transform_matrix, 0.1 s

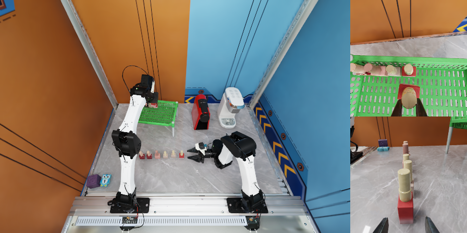R 274 -18 40, 0 100 -9, 100 -1 -2, 42. L 561 218 250, 64 -5 -77, -11 -99 -2, 15. Camera -124 66 892, 64 0 -77, 0 -100 -1
right matrix: 0.025 1.000 0.005 0.274 0.087 -0.007 0.996 -0.018 0.996 -0.025 -0.087 0.040; gripper: 0.042
left matrix: 0.760 -0.110 0.640 0.561 -0.099 -0.994 -0.052 0.218 0.642 -0.024 -0.766 0.250; gripper: 0.015

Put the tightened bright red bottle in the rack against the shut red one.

right matrix: 0.024 1.000 0.003 0.274 0.086 -0.005 0.996 -0.018 0.996 -0.024 -0.086 0.040
left matrix: 0.773 -0.146 0.618 0.563 -0.118 -0.989 -0.087 0.212 0.624 -0.006 -0.781 0.239; gripper: 0.000
